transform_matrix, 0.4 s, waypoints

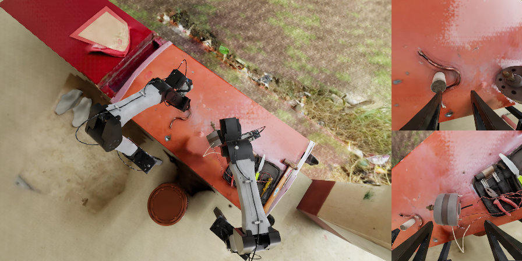R 323 -27 173, 34 1 -94, -46 -87 -17, 92. L 348 266 102, 28 -22 -93, 8 -96 25, 51. Camera 124 16 894, 19 15 -97, 63 -78 0
right matrix: 0.818 -0.463 0.340 0.323 -0.495 -0.869 0.006 -0.027 0.293 -0.173 -0.940 0.173; gripper: 0.092
left matrix: 0.957 0.083 0.278 0.348 0.149 -0.963 -0.223 0.266 0.249 0.254 -0.934 0.102; gripper: 0.051

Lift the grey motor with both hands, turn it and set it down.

right matrix: 0.811 -0.469 0.349 0.323 -0.506 -0.862 0.017 0.004 0.293 -0.191 -0.937 0.161
left matrix: 0.865 0.372 0.336 0.357 0.493 -0.751 -0.439 0.203 0.089 0.546 -0.833 0.103; gripper: 0.052
